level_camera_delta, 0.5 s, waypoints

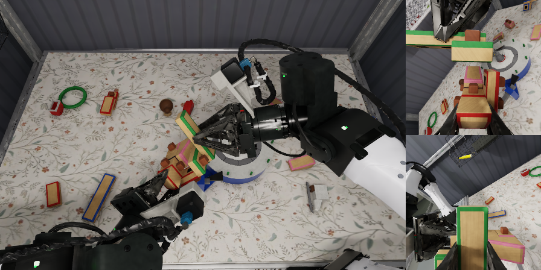R 3 401 226, -96 26 -4, 11 55 83, 31. L -52 453 160, 39 34 86, 58 63 -51, 31. Camera 709, 1 87 49, 100 -2 0

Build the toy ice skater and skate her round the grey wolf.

R486512497499500500469 L500500500500500500469
